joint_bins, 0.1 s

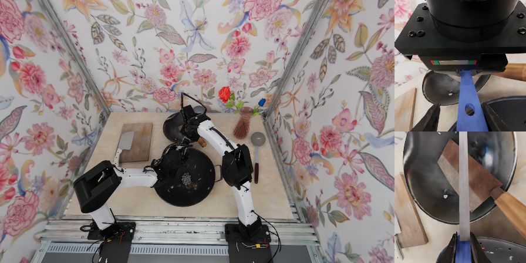R joints 33 123 115 -54 1 54, 445 -21 147, 40 23 -89, -29 -88 -36, 18. L joints -51 101 49 34 -38 12, 375 9 154, 95 -18 -24, -27 -88 -38, 52. Camera -124 -72 875, 64 0 -77, 1 -100 1

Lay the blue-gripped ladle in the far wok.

128 128 128 128 128 128 0 128 128 128 128 128 128 138
